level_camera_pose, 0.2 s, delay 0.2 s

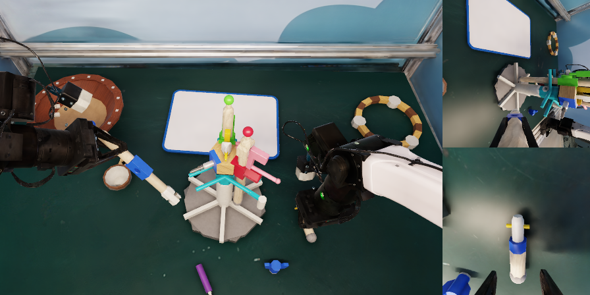R 201 661 244, -11 99 -6, 97 12 23, 43. L -184 497 319, 68 63 39, 69 -72 -5, 18. Camera 703, 1 84 54, 100 -1 0
R550665311489599494597512523043 L454624330568563539569428495018

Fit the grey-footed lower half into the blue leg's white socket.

R549670311486599494597515521044 L454624330568563539569428495000
